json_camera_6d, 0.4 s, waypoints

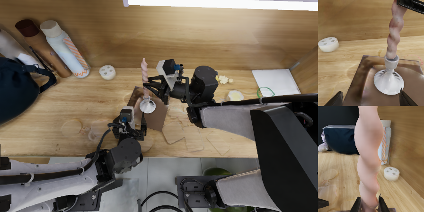R -40 -81 451, -95 -28 17, 32 -85 42, 19. L -97 33 491, 6 -76 65, 100 8 1, 68. Camera 547, 2 -47 -88
{"right": {"position": [-0.040, -0.081, 0.451], "rotation": [-0.023, -0.453, -0.891, 0.324, -0.847, 0.422], "gripper": 0.019}, "left": {"position": [-0.097, 0.033, 0.491], "rotation": [0.063, -0.643, -0.763, 0.996, 0.083, 0.012], "gripper": 0.068}}

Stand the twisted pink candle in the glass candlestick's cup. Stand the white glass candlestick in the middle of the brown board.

{"right": {"position": [-0.039, -0.079, 0.447], "rotation": [-0.023, -0.456, -0.890, 0.324, -0.845, 0.425], "gripper": 0.000}, "left": {"position": [-0.097, 0.032, 0.491], "rotation": [0.063, -0.643, -0.763, 0.996, 0.083, 0.013], "gripper": 0.069}}
